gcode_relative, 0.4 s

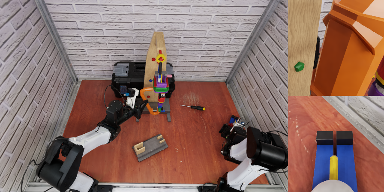R 330 -468 40, 77 -49 -41, -54 -84 -1, 81. L 375 56 237, 67 -74 -7, -71 -67 22, 16. Camera -116 65 887, 63 -1 -78, 1 -100 1

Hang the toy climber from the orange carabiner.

T1 G91 G1 X2.4 Y-1.1 Z-4.6 A0.0 B0.0 C0.0 S81.2
T2 G91 G1 X0.0 Y0.0 Z0.0 A0.0 B0.0 C0.0 S1.3
